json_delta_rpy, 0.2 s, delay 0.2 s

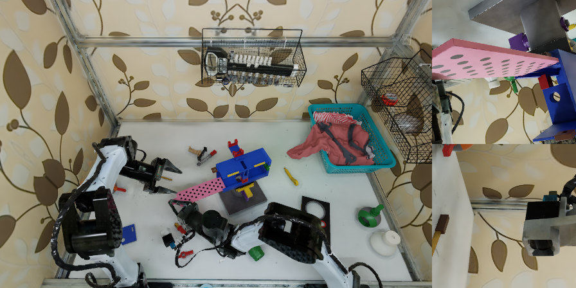R 254 216 116, 59 81 -2, 1 2 100, 4. L 296 200 186, 1 -83 -55, 95 -17 26, 64. Camera -120 54 893, 63 2 -78, 1 -100 -2

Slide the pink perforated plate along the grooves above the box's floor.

{"right": {"position": {"x": 1.1, "y": -4.3, "z": 0.2}, "grip": 0.00}, "left": {"grip": 0.67}}
